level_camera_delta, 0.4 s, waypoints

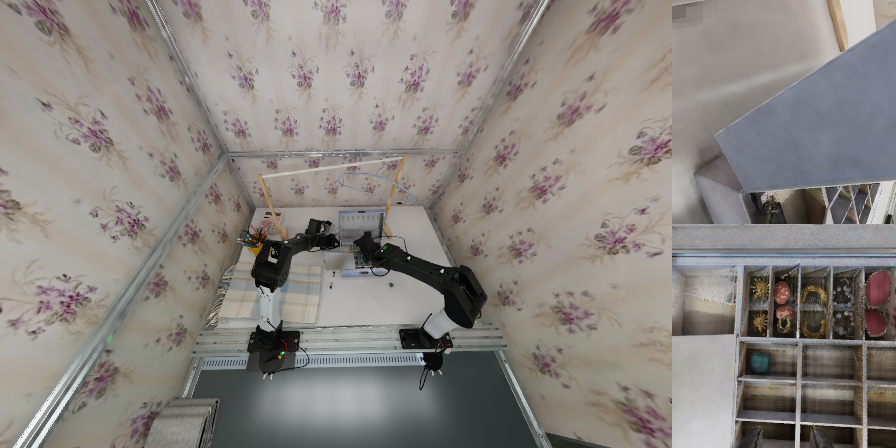R 134 775 440, -8 86 51, 100 5 7, 25. L 18 820 544, 78 58 24, 62 -74 -24, 0. Camera 886, 0 77 64, 100 0 0

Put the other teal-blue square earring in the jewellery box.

R611516410497501493500 L498511497497499503500
